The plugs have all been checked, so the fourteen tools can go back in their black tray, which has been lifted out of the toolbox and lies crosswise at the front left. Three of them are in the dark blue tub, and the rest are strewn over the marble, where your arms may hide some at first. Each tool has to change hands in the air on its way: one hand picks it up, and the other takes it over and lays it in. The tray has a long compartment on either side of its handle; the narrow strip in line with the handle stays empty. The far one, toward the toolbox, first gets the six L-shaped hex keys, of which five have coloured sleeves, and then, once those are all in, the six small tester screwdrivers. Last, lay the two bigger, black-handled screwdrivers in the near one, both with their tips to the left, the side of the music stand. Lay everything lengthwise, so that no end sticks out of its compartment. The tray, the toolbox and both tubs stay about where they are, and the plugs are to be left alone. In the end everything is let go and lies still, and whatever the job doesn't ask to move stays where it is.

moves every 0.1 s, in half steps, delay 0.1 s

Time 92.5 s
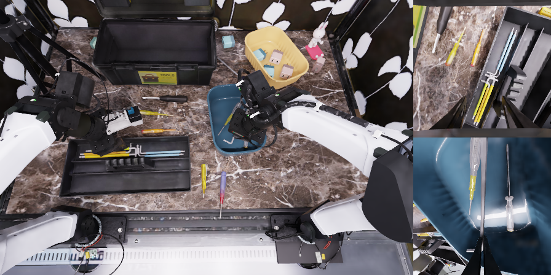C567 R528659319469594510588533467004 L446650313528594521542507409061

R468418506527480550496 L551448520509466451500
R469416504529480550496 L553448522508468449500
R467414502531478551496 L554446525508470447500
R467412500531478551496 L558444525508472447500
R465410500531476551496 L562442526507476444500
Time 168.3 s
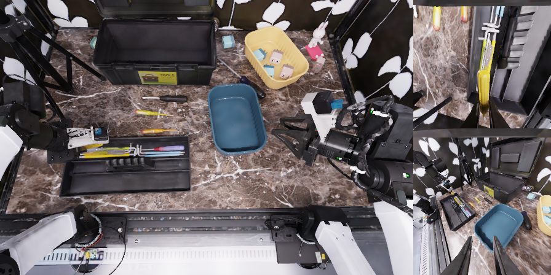C567 R546614306423539551559514579035 L420652306509598516517514403014

R520502492505514483500 L494518480470522519490
R518502493505512485500 L494516480480512510490
R515502495503512486500 L496516481487504506490
R511500494502508488500 L499512482489502502490
R508498489502508488500 L500516480490500500490
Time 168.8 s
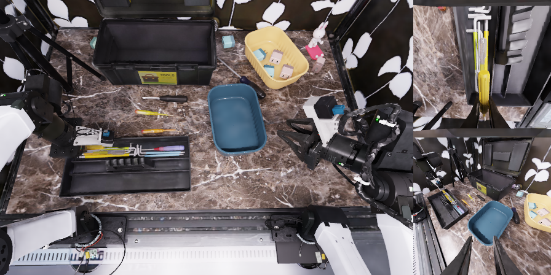C567 R549615306431543558566505575035 L419656306500600505505505400014

R504496489504508489500 L503520476490500498490
R503496486504508489500 L503524474490500498490
R504496491502508492500 L503520474488500498490
R507498495501508494500 L503514476490500498490
R507496495498506498500 L502510478490500498490
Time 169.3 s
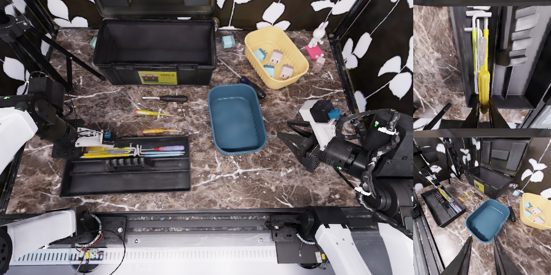C567 R549615305435546561569500573035 L418657306500600505505505400014

R503496493 L503510476490500498490
R502494492 L503510476490500498490
R502494492 L503510476488500498490
R501496494 L502508478490500498490
L503504482492500498490
